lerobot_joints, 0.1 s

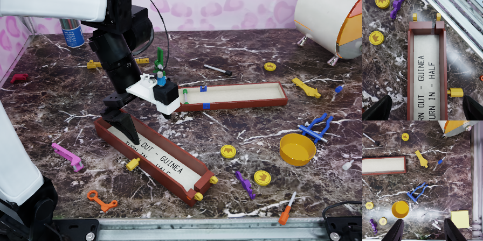R joints 2 71 90 -81 1 3, 261 -292 295, 45 0 -90, 0 -100 0, 47. L joints -29 93 67 -70 28 104, 185 112 111, -33 -37 -87, -75 66 1, 86. Camera -219 45 540, 70 1 -72, 0 -100 -2
{"right_j1.pos": 2.4, "right_j2.pos": 71.4, "right_j3.pos": 90.0, "right_j4.pos": -81.4, "right_j5.pos": 1.0, "right_j6.pos": 2.6, "right_grip.pos": 51, "left_j1.pos": -29.1, "left_j2.pos": 93.2, "left_j3.pos": 66.7, "left_j4.pos": -69.9, "left_j5.pos": 28.5, "left_j6.pos": 104.4, "left_grip.pos": 93}

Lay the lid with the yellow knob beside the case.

{"right_j1.pos": 2.4, "right_j2.pos": 71.4, "right_j3.pos": 90.0, "right_j4.pos": -81.3, "right_j5.pos": 1.0, "right_j6.pos": 2.6, "right_grip.pos": 50, "left_j1.pos": -29.2, "left_j2.pos": 93.2, "left_j3.pos": 66.4, "left_j4.pos": -70.1, "left_j5.pos": 28.4, "left_j6.pos": 104.1, "left_grip.pos": 93}
